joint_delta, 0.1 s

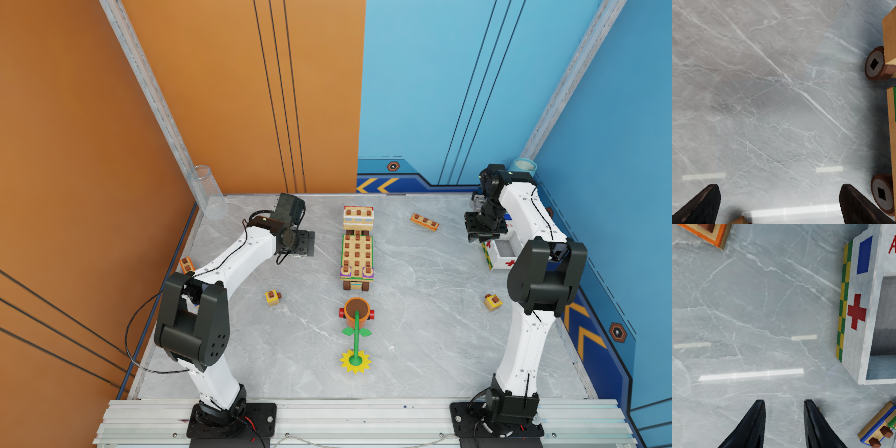R joints -5 123 116 -77 1 -2, 438 -346 129, 11 -3 -99, -6 -100 2, 28. L joints -20 99 78 -39 -7 -14, 413 184 136, 51 -4 -86, -7 -100 1, 85. Camera -135 58 871, 65 1 -76, 0 -100 -1

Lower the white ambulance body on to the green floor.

R455540553466488447501 L500500500500500500499
